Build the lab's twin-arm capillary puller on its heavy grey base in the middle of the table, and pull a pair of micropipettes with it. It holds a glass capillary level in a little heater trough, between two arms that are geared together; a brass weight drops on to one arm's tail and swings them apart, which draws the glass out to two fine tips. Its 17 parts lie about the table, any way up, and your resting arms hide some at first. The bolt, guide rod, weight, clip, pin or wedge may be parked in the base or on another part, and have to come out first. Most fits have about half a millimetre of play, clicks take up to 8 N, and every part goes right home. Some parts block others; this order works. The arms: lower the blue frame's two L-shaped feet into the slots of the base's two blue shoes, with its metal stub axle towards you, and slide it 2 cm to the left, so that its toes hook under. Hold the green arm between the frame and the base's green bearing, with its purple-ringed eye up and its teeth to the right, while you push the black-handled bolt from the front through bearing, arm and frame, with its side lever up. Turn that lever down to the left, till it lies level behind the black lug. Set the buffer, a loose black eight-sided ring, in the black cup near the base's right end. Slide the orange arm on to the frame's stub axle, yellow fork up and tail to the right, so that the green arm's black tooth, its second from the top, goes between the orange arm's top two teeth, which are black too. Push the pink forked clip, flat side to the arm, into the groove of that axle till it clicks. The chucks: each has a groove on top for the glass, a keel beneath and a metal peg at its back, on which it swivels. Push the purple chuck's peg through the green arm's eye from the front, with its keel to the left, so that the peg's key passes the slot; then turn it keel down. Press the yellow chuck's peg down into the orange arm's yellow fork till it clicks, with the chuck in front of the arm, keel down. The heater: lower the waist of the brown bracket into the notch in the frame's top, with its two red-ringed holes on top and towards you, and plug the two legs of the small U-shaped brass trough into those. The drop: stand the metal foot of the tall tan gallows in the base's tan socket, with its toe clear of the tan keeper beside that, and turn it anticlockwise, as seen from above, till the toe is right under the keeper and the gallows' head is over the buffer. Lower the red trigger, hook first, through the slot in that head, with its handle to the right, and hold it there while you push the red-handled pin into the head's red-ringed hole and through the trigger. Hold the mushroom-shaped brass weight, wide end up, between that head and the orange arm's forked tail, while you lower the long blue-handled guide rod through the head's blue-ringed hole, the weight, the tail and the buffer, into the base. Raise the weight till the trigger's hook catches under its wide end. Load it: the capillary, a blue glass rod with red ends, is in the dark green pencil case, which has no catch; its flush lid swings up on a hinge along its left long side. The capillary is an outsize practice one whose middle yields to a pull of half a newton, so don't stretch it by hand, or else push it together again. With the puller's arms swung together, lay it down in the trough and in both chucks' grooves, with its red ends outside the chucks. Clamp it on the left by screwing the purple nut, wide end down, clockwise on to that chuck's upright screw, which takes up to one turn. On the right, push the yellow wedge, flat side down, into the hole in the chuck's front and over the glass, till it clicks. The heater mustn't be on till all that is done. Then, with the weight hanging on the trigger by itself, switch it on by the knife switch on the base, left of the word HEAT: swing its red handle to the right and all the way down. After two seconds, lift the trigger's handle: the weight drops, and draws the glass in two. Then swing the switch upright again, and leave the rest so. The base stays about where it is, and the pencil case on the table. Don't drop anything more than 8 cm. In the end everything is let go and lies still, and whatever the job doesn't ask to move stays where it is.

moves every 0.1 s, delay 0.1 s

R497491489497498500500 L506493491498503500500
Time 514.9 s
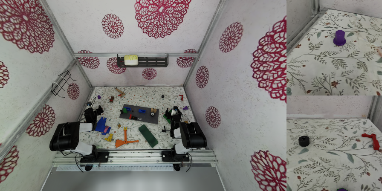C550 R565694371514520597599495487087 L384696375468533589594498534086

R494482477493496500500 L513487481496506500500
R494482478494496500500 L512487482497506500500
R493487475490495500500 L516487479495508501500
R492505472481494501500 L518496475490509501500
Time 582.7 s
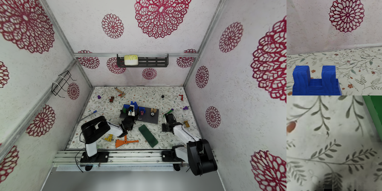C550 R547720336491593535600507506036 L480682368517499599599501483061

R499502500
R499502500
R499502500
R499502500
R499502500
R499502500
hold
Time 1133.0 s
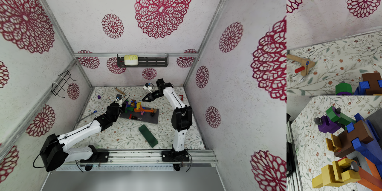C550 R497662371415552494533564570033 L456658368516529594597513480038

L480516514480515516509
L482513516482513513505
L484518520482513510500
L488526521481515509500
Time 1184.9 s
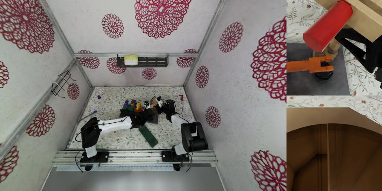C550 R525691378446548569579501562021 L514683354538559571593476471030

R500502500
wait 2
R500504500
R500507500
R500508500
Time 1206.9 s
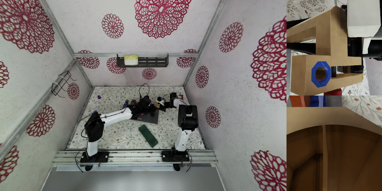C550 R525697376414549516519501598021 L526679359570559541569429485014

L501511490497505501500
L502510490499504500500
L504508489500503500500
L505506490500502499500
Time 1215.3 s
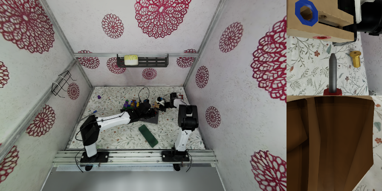C550 R526698377415550517520500598031 L526679349572558539567428484014

R498497498 L500503500
R498497498 L500503501
R498497498 L500503500
R498497498 L500503500
R498497498 L500503500
R498497498 L500503501
R498497498 L500503500
R498497498 L500503500
R498497498 L500503501
R498497498 L500503500
R498497498 L500503500
R498497498 L500503500
R498497499 L500503500
R499497499 L500503500
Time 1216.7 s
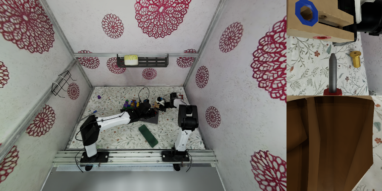C550 R526698376415550517520500598031 L526679349572558539567428484014

R499497499 L500503500
R499497500 L500503500
R498497500 L500503500
R498497500 L500503500
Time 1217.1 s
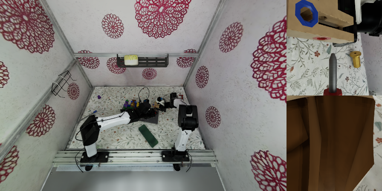C550 R526698376415550517520501598031 L526679349571558539567428484014

R499497500 L500503500
R499497500 L500502500
R499497500 L500502500
R498497500 L500502500
R498497500 L500502500
R499497500 L500502500
R499497500 L500502500
R499497500 L500502500
R498497500 L500502500
R509491498 L500502500
R519486496 L500502500
R527482496 L500502500
R531477499502501502500 L500502500
R528482503503506502500 L500502500
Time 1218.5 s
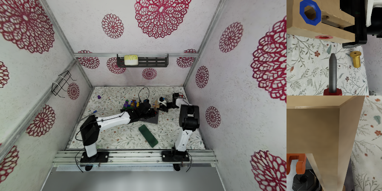C550 R532696375416551517521502598031 L526679349571558539567428484014

R524489504502511503500 L500502500
R525495509502517503500
R528494514504522502500 L500502500
R533489523507525500500
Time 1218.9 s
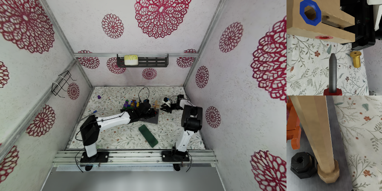C550 R541698374418550527535508593031 L526679349571558539567428484014

R537488528508527499500
R539489531508528498505
R541491531508529497505
R542491531508530497507
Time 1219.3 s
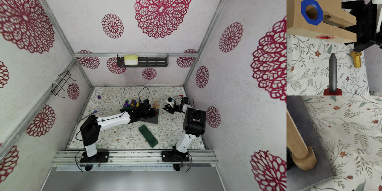C550 R549700378426550544555508583034 L526679349571558539568428484014

R543489532508530496500
R545487532509531496505
R546486533509531496500
R547485531509531496500
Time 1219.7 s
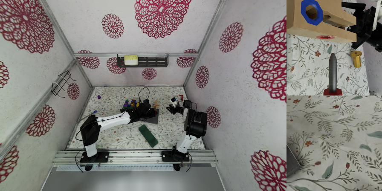C550 R559705383441552562575509565041 L526679349571558539568428484014

R548484531509531496500
R548485530509532496500
R548488529509532496500
R549491528508532496500
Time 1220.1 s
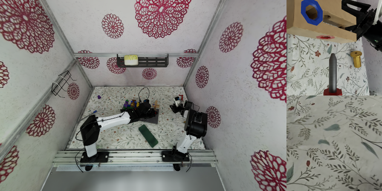C550 R570705389461553575590506542041 L526679349571558539568428484014

R549493527507533496500
R549493526507533497500
R549491526508533497500
R548490525508532496500
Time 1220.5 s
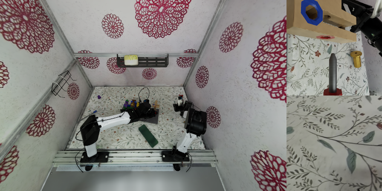C550 R581709394485554582599505515041 L526679349571558539568428484014

R545486525509529496500
R538480525510524495500
R533475525511521495500
R528475523511518495500
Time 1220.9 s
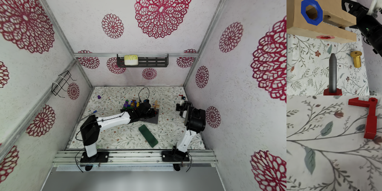C550 R591714397506557582600503491041 L526679349571558539568428484014

R525476521510515496500
R522477519510513496500
R520477518510512496500
R518477518510511496500
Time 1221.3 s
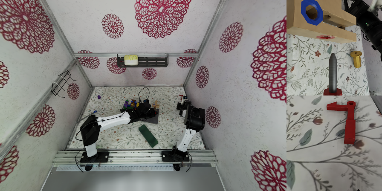C550 R596714399516556581598503479041 L526679349571558539568428484014

R518477519510510496500
R517476519510510495500
R515476518510508495500
R511475516510506495500
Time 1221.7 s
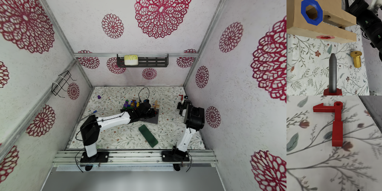C550 R599715400522556580596502472041 L526679349571558539568428484014

R509475515510505496500
R508474515510504496500
R508474516510503496500
R508474516510503496500
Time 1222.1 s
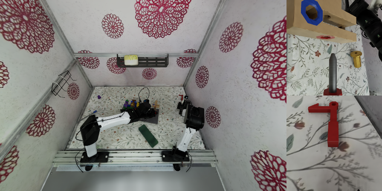C550 R600715400524556579595502470041 L526679349571558539568428484014

R507474516510503496500
R507475515510503496500
R507475515510503496500
R507475515510503496500
R507475515510503496500
R507475515510503496500
R507477514509502496500
R505482510507501497500
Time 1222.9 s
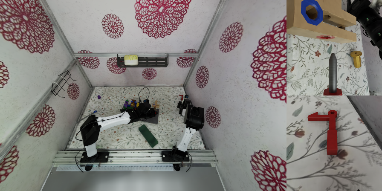C550 R601712402526553581595502469041 L526679349571558539568428484014

R503490505504501498500
R502495502
R501496502
R501497501
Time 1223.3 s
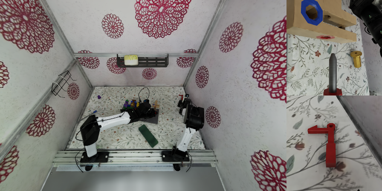C550 R602709404527550582595501468041 L526679349571558539568428484014

R501497502
R501497502
R501497501
R501497501
R500497501
R501497501
R501497501
R504504513
R507510524500500500500
R510515531
R508515529
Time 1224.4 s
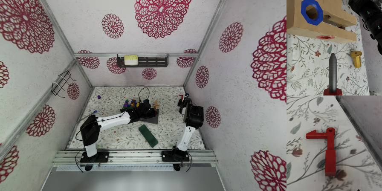C550 R603711409528549583595501468041 L526679349571558539568428484014

R505512517
R504511513
R504511511
R504511511
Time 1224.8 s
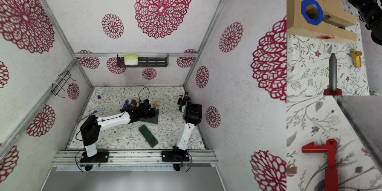C550 R606714416528548583595501468041 L526679349571558539568428484014

R503512509
R502511506497500502500
R502510506497500502500
R501509505
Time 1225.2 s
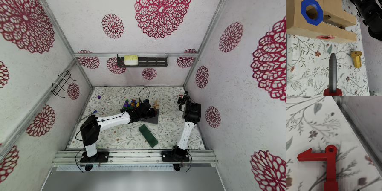C550 R607716419528548583595501468041 L526679349571558539568428484014

R501510504
R501511504
R501511504
R500509502
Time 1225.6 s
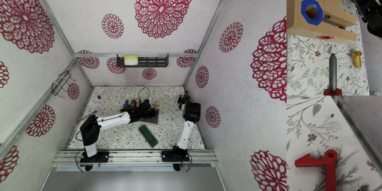C550 R607718422528548583595502468041 L526679349571558539568428484014

R500507500
R499506499
R499506499
R499506499
R499506499
R499506499
R499506499
R499505499
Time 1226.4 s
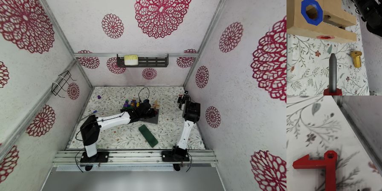C550 R608718422527549583595502468041 L526679349571558539568428484014

R499503499
hold
hold
hold
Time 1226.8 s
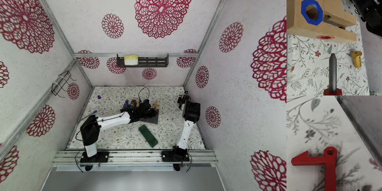C550 R608719422527550582595502468041 L526679349571558539568428484014

R500500500500500500460
R500500500500500500460
R500500500500500500481
R500500500501500500487
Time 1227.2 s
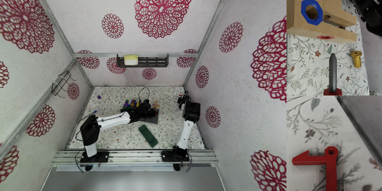C550 R607719422527550582595502468014 L526679349571558539568428484014

R500499500501500500487
R500500500500500500487
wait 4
R501490493 L498489501502500500490
R503480486 L496478501504499501490
R500471480502499497490 L492464502506497501488
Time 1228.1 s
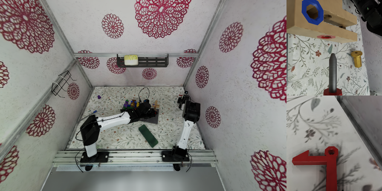C550 R607719422527550582595502468014 L525680349571559539568429484013

R496462476503497495490 L490447504509496500488
R487451478507492489490 L485435505514494500488
R480443481511487484490 L479429504518492501490
R475441483514484481490 L478444503518492501490
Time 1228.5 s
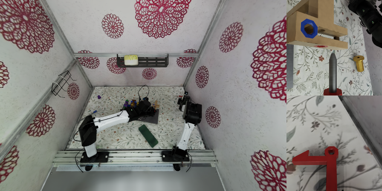C550 R604714414526551582596498471014 L522672351566560545572433483013

R475440484516483480490 L480462502515492502490
R479448491515486483490 L487478501511494502490
R477447491515486482490 L491489500507496502490
R474446489516485481490 L494491498504498500490
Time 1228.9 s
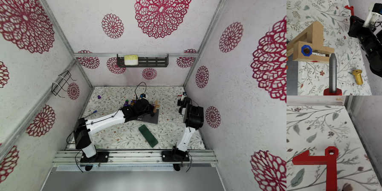C550 R598704409522541589598486483014 L518663353562554557575437479013

R477452488514487484490 L496488497503499499490
R476449487515486483490 L497487497503499498490
R474447486515485481490 L498485497503499498490
R477455486513487484490 L498485496503500497490
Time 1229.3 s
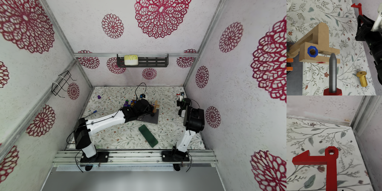C550 R592695404515530594596473494014 L517664353560555558576439479013

R474453485514485483490 L498486496503500497490
R472452483515484482490 L499485496502500497490
R476461484512487485490 L499484496503500497490
R474458482514486483490 L500482496503500496490
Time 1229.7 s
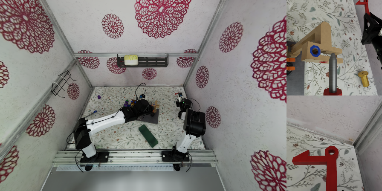C550 R586687401507521597593462502014 L517664353559556558577439479013

R471456481515485481490 L499482496503500496490
R475464482512487485490 L499482496503500496490
R472461481513486483490 L499482496503500496490
R470459479514485482490 L500482496503500496490
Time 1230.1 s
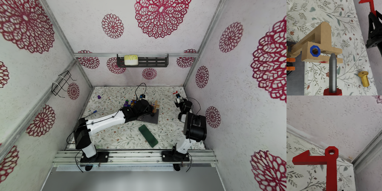C550 R580678396496512599585448509014 L517664353559556558577439479013

R465459474514482479490 L499482496503500496490
R463457472515481478490 L500483496503500497490
R462458472516481477490 L500486497502500497490
R462463471515481477490 L500487497502500497490
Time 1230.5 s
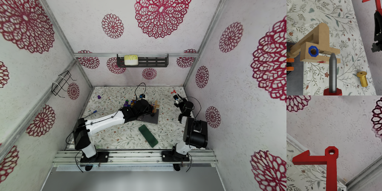C550 R572669391484504599574435515014 L516663353560555559576439479013

R462467470514481477490 L500487498502500497490
R462469470514481477490 L500487498502500497490
R462473469513481477490 L500487498502500497490
R462478469511481478490 L500487497502500497490
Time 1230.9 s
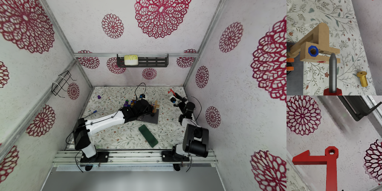C550 R562656383464494593553417515014 L516663353560555559576439479013

R462482469510481478490 L500487497502500497490
R462483470510481478490 L500488498502500497490
R463484470510481478490 L500490498
R464482471510482478490 L500491499
